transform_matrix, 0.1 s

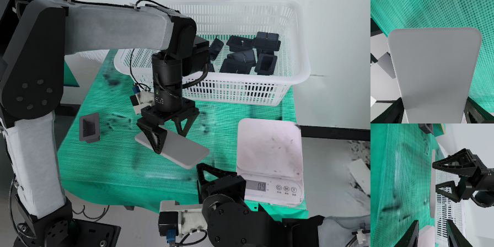R 134 42 109, 75 59 -32, 38 2 92, 37. L 221 128 82, -39 1 -92, 80 -49 -35, 77. Camera -79 -7 565, 58 18 -79, 18 -98 -9
right matrix: -0.548 0.380 0.745 0.134 0.810 0.017 0.587 0.042 0.210 0.925 -0.317 0.109; gripper: 0.037
left matrix: 0.452 0.801 -0.393 0.221 0.872 -0.489 0.006 0.128 -0.188 -0.346 -0.919 0.082; gripper: 0.077

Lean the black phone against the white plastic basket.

right matrix: -0.541 0.384 0.749 0.146 0.810 -0.002 0.586 0.055 0.227 0.923 -0.310 0.103; gripper: 0.036
left gripper: 0.062
